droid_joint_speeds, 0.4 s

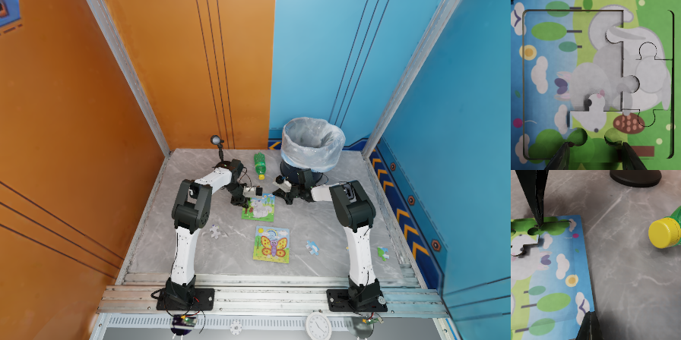R joints 17 131 75 9 -47 -38, 452 -39 18, 24 83 -51, 96 -27 1, 0. L joints -19 128 95 -52 24 77, 397 97 21, -6 -42 -91, -99 11 1, 41. Camera -122 48 897, 64 1 -77, 1 -100 -1

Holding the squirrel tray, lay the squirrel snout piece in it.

[0.00, 0.00, 0.00, 0.00, 0.00, 0.00, 1.00, 0.01, 0.00, 0.00, 0.00, 0.01, 0.00, 0.40]
